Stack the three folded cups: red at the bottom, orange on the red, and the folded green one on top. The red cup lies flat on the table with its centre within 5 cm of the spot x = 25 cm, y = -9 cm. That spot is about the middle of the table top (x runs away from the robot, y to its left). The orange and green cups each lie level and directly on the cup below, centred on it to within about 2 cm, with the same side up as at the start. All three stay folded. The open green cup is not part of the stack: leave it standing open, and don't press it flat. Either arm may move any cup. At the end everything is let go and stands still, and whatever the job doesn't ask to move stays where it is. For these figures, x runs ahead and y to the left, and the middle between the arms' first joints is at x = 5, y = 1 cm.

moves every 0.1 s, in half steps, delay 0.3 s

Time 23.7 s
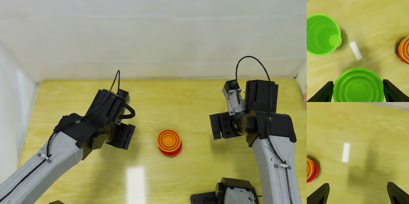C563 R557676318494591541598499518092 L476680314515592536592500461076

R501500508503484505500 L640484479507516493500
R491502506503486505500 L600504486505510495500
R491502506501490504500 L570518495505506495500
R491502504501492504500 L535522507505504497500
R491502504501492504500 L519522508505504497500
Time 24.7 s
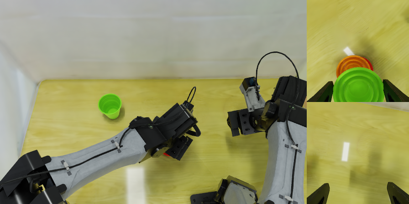C563 R566676320491591540598501521092 L514686309526591534580499440076

L498508500
L498506500
L498506500
L498506500
L498506500
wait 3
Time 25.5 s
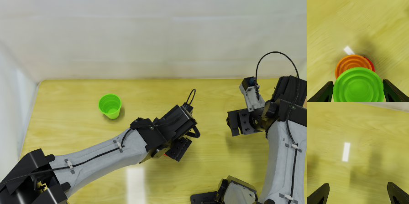C563 R566676320490591540598501521092 L514688309525591533580500440076

hold
L501496518
L502494533
L504492531
L509480526
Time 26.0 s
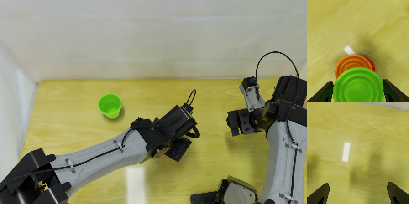C563 R566676320490591540598501521092 L514689309525591533580500440076

L517472519501500492500
L517470515501500492500
L516474515501500492500
L514476513501498492500
L512480510501498494500
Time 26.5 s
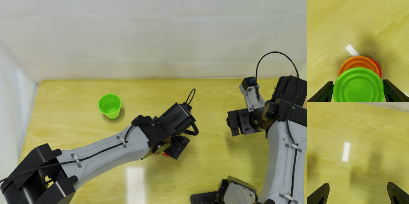C563 R566676320490591540598501521092 L512691311522592532579502439076

L507488505
L504494503
hold
hold
hold
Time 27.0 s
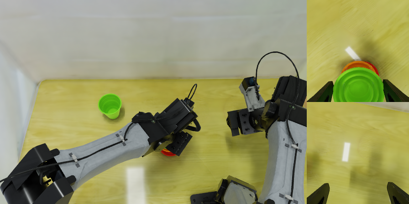C563 R566676320490591540598501521092 L514688313524591534580502439076

L500510500
L502518502
L502526502
L498532500
L492532497
L487534492
L484532489495500503500
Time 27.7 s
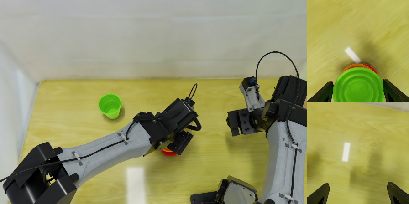C563 R566676320490591540598501521092 L515689314525590534580501439076

L484532487495500505500
L484528489495500505500
L484526489495500505500
L486526487495500505500
L486524487497500506500
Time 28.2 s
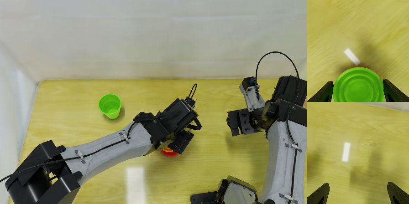C563 R566676320490591540598501521092 L516690315526590535580500440076

L488520490
L493512495
L498506498
hold
hold
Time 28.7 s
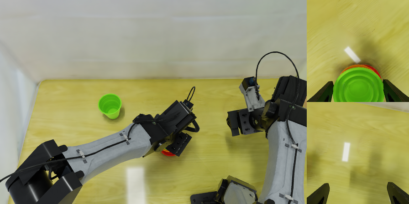C563 R566676320490591540598501521092 L515693314525591533580500440076

L500502498500500500518
L500502498500500500518
L498502498498500500511
hold
hold
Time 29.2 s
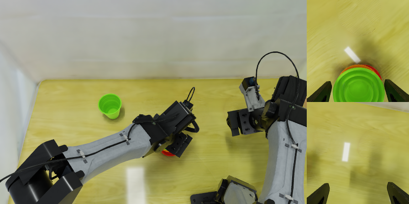C563 R566676320490591540598501521092 L514693314525591533580500440086

hold
L500482500
L500466500
L500424500
L511378506505500493500
L511346498511500486500
L501334486515500483500
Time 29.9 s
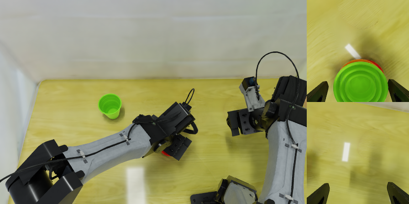C563 R566676320490591540598501521092 L512694312522593531580502440092

L492370476513500482500
L495408475513500484500
L497442485508500487500
L499462492508498491500
L499472496505498495500
